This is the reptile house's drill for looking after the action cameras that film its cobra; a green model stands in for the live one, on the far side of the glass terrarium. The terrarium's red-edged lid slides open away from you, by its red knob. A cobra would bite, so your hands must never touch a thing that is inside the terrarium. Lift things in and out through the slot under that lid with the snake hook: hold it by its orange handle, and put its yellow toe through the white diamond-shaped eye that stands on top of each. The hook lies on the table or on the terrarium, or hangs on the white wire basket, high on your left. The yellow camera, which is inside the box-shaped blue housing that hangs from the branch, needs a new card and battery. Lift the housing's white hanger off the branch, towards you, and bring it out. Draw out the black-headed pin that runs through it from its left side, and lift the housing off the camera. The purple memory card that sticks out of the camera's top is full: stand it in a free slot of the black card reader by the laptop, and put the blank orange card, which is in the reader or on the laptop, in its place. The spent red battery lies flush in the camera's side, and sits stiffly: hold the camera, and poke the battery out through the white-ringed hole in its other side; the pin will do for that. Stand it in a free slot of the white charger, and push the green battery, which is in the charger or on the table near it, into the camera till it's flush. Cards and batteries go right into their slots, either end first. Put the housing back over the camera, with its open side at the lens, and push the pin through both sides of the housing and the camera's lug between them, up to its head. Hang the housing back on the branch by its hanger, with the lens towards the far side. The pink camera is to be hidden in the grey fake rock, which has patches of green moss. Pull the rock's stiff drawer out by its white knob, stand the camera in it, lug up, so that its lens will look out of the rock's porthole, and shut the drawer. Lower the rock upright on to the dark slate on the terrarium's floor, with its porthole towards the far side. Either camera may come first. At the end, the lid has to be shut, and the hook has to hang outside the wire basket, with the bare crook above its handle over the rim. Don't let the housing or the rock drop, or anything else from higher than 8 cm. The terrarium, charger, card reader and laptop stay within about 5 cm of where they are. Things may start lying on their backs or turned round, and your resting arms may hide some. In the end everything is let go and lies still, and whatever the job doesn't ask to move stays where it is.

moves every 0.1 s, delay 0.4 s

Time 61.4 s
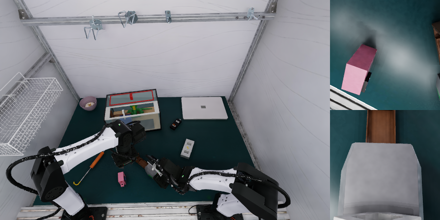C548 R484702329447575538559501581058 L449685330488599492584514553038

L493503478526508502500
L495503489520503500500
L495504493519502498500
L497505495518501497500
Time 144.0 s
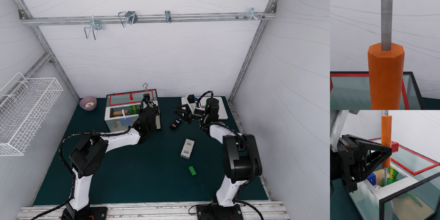C548 R509651393407505537537500593030 L472654413485499599599499515018

L505503501
L503503501
L501503500
L500502501
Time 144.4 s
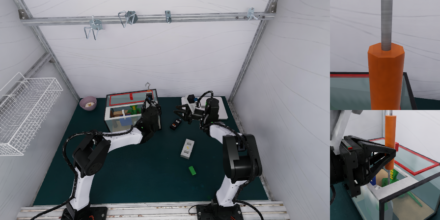C548 R509651393407505537537500593030 L475653414485499599599499515018

L500502501
L500502501
L500502501
L500503500
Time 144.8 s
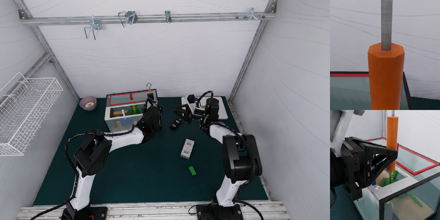C548 R509651393407505537537500593030 L476654414485499599599499515018

L500503500
L500503500
L500503500
L500503501
L500503501
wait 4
R491504499 L500486500
R481509498500499501500 L500472500
R473514498500499502500 L498458499
R467520497500499503500 L496449498
R478518497 L494456496
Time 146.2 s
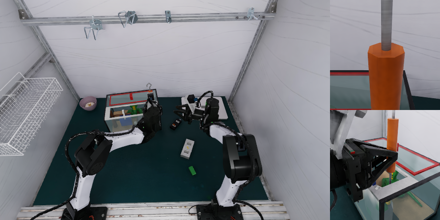C548 R509651393407505537537500593030 L476654414484499599599500516018

R482515498 L478461495
R483511499 L463468495
R484511499500502502500 L462475495
R488512498 L454480498
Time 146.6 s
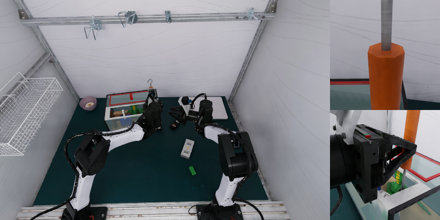C548 R500654392406503534534499594030 L478648415484500599599501516018

R496511499 L454483498
R500508499 L459487497501503499490
R501507498 L459484497502503499490
R500508498 L461482496503504498490
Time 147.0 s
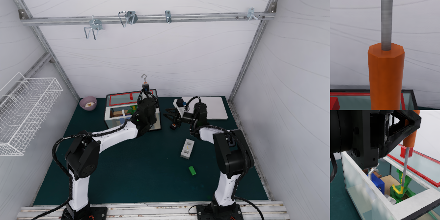C548 R495656392406501534534498594030 L469641415482500598598500518018

R500509498 L463482495504504498490
R500509498 L475482495504504498490
R500509497 L483488495505504498490
R500509498 L488494495504504498490
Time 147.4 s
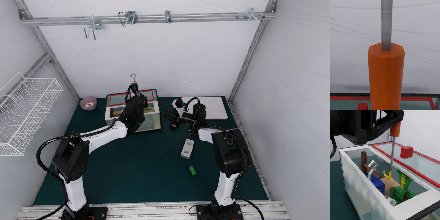C548 R494656392406500535535498594030 L457641415481502598598502519018

R500509497 L487498494504503498490
R500509497 L488493495504502498490
R500509497 L491489495505502498490
R500509497 L495488494506502497490
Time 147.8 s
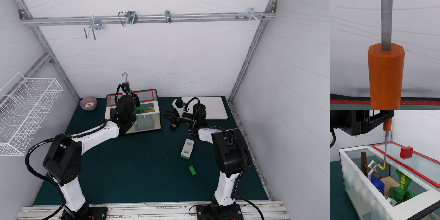C548 R494656392406500535535498594030 L447641416482502598598501518018

R500509498 L496490494506502498490
R500507498 L496493494505502498490
R500504499 L496494495505502498490
R499503499 L496496496504502498490
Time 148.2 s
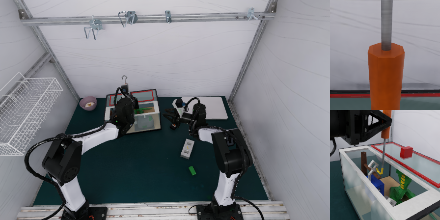C548 R494657392406500535535498594030 L446645416483503598599502517018

R499503499 L496496496504501499490
R499503499 L496494497503501499490
R499503499 L496494497503501499490
R499503499 L496495497
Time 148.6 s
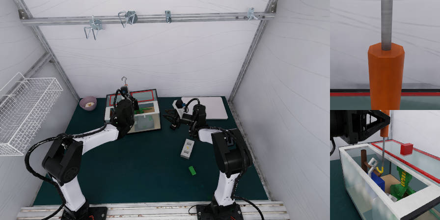C548 R495658392406501535535500594030 L445646415483502599599501517018

R499503499 L496495497
R500502499 L496495497
L496496497
L496496497
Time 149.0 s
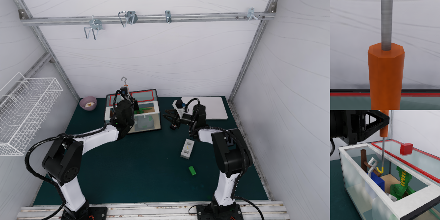C548 R495658392407501536536500593030 L445646415483501599599500517018

L497495497
L497494498
L497494498
L497494498
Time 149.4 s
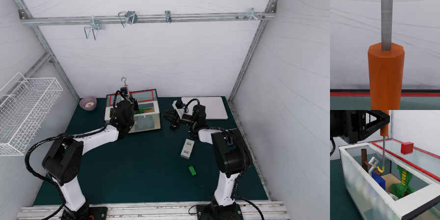C548 R494658391407501536536500593030 L445646415484501599599500516018

L497494498
L497494498
L497494498
L498495497
L499495497
L499495498
L500495499
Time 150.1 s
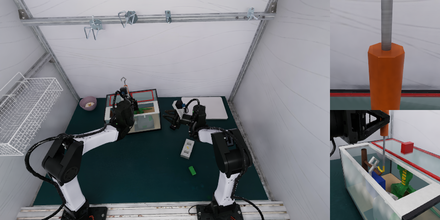C548 R494658391407501536536500593030 L445646415484500599599499516018

L500495499
L497495498501499502490
L495495497501498503490
L495494497501498503490
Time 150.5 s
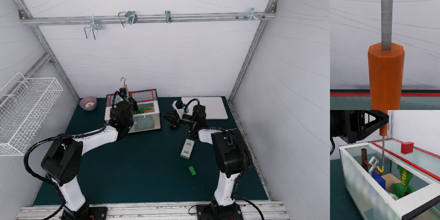C548 R494658391407501536536500593030 L445646415484500599599499516018

L496494498
L497494498
L497495498
L497495498
L497495498
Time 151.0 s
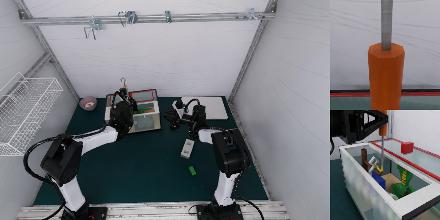C548 R494658391407501536536500593030 L444646415484500599599501516018

L497494499
L497494499
L498495499
L498495499
L498495499
L498495499
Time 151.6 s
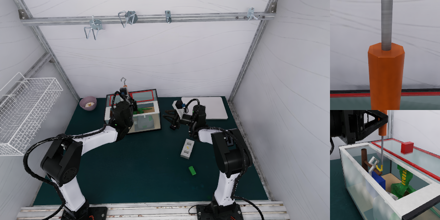C548 R494658391407501536536500593030 L444646414484500599599502516018

L498495499
L498495499
L498496499
L499497499
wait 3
L496499499
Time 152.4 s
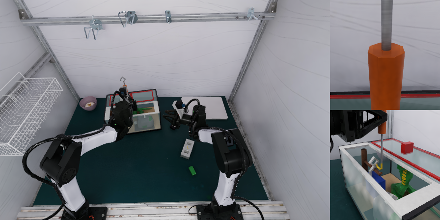C548 R494658391407501536536500593030 L444645414484499599599502516018

L492499499
L489499498
L488499499500499499490
L490499499
L493499499
L495500499
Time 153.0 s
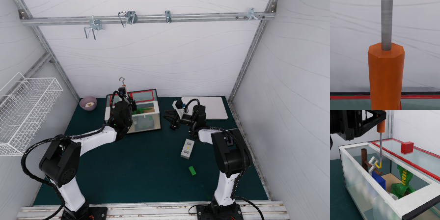C548 R494658391407501536536500593030 L442644414482499598598502518018

L495501499
L495503499
L496505499498503500490
L499505500498503500490
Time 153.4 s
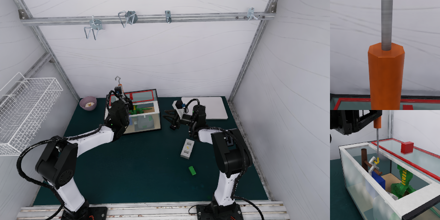C548 R494658391407501536536500593030 L438642413480498598598501520018

L502505501498503500490
L503506501498503500490
L503506501
L502506501
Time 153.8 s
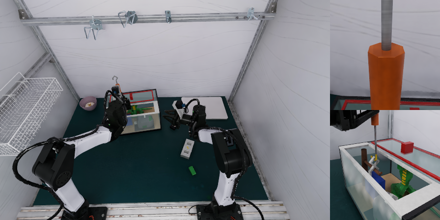C548 R494658391407501536536500593030 L435641413480497598598501521018

L502506501
L502506501
L502506501
L502506501
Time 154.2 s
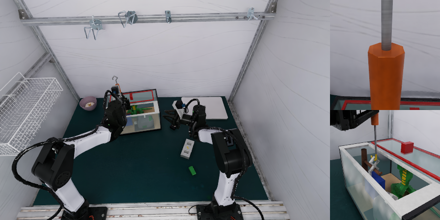C548 R494658391407501536536500593030 L435641413480497598598501520018

L503505500
L502505500
L502504500
L501503500
L501502500
L501502500
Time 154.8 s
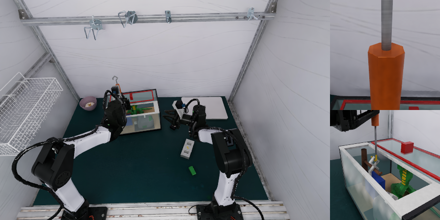C548 R494658391407501536536500593030 L435642413482498598598501519018

L501502500
L501502500
L501502500
hold
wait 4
